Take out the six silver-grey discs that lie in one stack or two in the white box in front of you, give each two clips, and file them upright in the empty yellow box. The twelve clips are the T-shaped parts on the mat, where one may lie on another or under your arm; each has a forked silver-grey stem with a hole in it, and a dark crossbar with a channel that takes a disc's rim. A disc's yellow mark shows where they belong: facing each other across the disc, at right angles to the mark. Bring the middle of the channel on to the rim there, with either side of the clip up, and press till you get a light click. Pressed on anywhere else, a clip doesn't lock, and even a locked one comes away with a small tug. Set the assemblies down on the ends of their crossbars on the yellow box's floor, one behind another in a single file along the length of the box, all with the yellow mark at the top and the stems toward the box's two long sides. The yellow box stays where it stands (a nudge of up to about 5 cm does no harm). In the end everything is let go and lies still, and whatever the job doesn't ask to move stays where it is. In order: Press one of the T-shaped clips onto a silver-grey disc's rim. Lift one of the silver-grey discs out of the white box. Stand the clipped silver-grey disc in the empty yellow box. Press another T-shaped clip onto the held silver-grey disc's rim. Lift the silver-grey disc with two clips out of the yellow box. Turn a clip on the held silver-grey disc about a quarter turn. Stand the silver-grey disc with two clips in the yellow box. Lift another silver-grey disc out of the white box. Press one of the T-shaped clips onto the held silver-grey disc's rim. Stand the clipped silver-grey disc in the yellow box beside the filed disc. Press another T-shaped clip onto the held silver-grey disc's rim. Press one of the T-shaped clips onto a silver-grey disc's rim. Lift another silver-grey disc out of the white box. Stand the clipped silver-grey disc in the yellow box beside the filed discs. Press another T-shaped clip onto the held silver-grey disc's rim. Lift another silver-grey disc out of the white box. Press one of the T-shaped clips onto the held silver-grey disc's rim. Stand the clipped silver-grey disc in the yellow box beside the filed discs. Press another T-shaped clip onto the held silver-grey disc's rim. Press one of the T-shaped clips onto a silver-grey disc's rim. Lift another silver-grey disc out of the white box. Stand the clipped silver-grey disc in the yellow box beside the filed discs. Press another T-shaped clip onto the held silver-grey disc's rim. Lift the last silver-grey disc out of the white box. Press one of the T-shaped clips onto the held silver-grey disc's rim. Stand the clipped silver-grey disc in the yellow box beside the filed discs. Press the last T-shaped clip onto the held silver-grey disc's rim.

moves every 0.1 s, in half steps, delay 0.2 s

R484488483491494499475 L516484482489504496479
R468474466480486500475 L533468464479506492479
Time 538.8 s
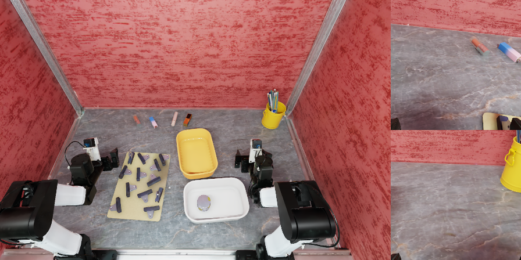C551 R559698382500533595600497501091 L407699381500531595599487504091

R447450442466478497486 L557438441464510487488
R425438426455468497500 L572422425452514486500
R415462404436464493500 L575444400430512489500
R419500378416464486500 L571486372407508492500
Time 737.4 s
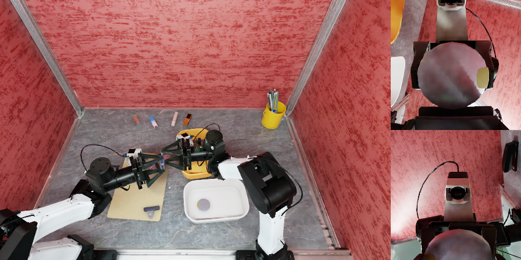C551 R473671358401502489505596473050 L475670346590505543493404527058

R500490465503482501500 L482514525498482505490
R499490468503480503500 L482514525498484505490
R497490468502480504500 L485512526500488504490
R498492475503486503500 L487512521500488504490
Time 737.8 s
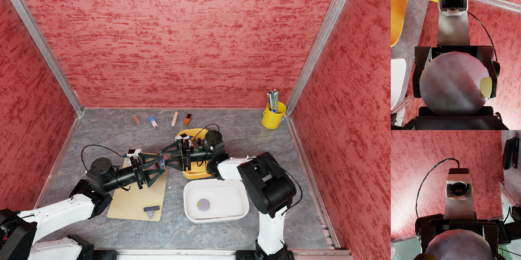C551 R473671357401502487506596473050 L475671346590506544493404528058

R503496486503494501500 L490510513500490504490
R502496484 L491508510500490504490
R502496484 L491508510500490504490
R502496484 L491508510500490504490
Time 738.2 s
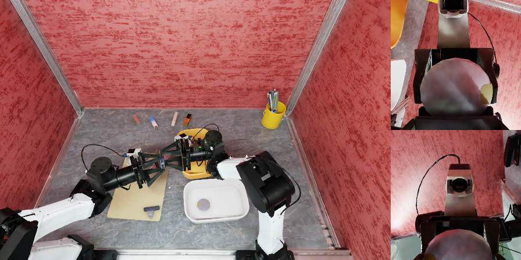C551 R472671356401501485505596472050 L475671347589506544493404528058

R502494484503494501500 L491508510500490504490
R502496484 L491508510500490504490
R502496484 L491508510499492503490
R502496484 L491510510499492503490
R502496484 L491510510499492503490
R503496486 L491508510499492503490
R503496486 L491508510498492501490
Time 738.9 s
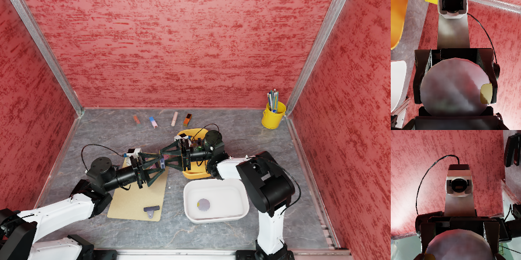C551 R472671356401501485505596473050 L475671347589506545493404527058

R501496487 L491508510498492501490
R502494488 L491506510498492501490
R502494488 L491506510498492501490
R500498496500498500516 L497502503498496501490
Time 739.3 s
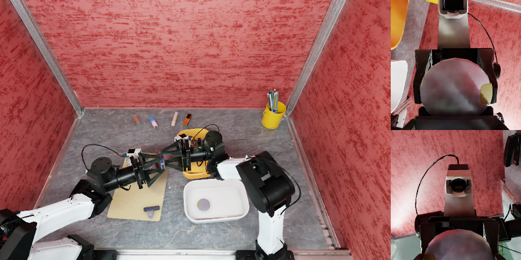C551 R473671356401501485505596473050 L475671347589507545494404527058

R500502504500500500516 L501500497500500500490
R499502507500502500511 L504498494
R497502508 L505492491
R518504512499504498500 L503494492
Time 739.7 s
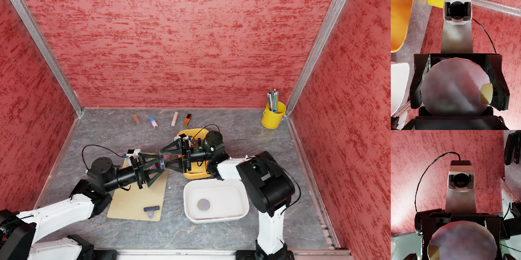C551 R473671355401501483505596474064 L475672347588508546494404528058

R539504525497512497500 L508490483503510497490
R553508532503524492500 L512500482506510508490
R557508536511532489500 L514510481508508518490
R541514541520540476460 L513526486511506537490
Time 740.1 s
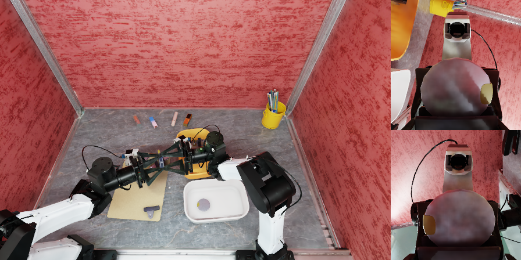C551 R475671352402502478507597475065 L474673349586510551494404529058

R527528543526544465460 L515536489513506551490
R523556543529542442471 L509560490513510571490
R526580545530540424492 L500584489510512585490
R530588544535526409500 L493592488510518594490
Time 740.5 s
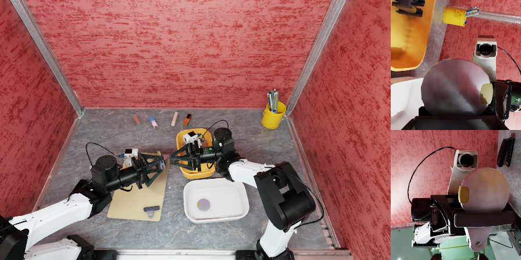C551 R482667352401509488510599489024 L473677350581523553512404524058

R538594534536514395500 L492592486511522596490
R532588528532502402500 L499580487508528586490
R525582522526494408500 L508564488507532573490
R513598514513492425500 L511544489503530553490
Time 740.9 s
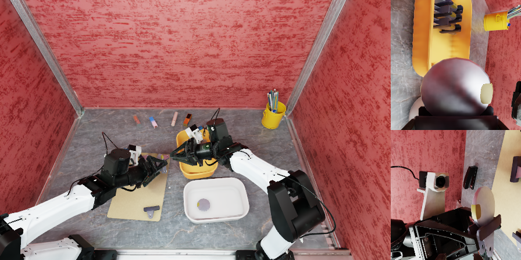C551 R481669357407538502538592507019 L472687351567552553553416516058

R505612507501494436500 L515528489502526536490
R508604503495500452500 L514516487500520520490
R508582509496506465500 L516510487497514508490
R514554518500510474500 L516506487496512502490
